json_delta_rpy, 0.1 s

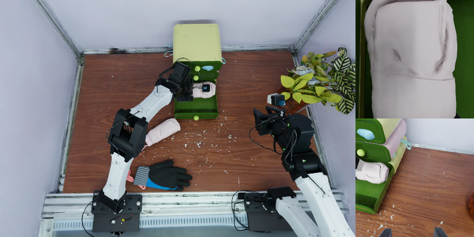R 311 -253 216, 86 19 -48, 21 -98 0, 41. L 482 -6 55, 37 -43 -82, -91 0 -40, 48. Camera 15 45 927, 35 1 -93, -1 -100 -2

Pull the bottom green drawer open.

{"right": {"grip": 0.48}, "left": {"position": {"x": -2.0, "y": 0.1, "z": 0.5}, "rotation": {"roll": 0.2, "pitch": 0.0, "yaw": 0.3}, "grip": 0.82}}
